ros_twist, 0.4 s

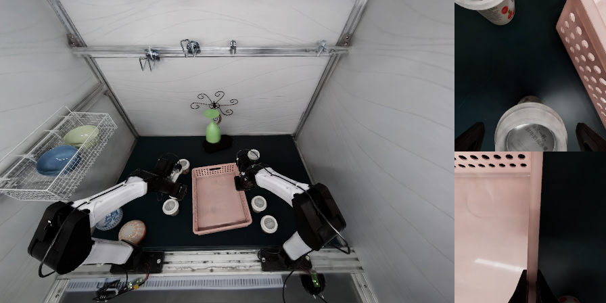R 309 -141 79, 28 14 -95, 16 -98 -10, 8. L 293 194 77, 32 -12 -94, -34 -94 0, 94. Camera -66 -60 794, 65 -1 -76, -1 -100 0

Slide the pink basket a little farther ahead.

right_twist: {linear: {x: 0.020, y: -0.004, z: -0.004}, angular: {x: -0.01, y: -0.01, z: -0.17}}
right_gripper: {position: 0.000}
left_twist: {linear: {x: -0.002, y: 0.000, z: 0.000}, angular: {x: 0.00, y: 0.00, z: 0.00}}
left_gripper: {position: 0.094}
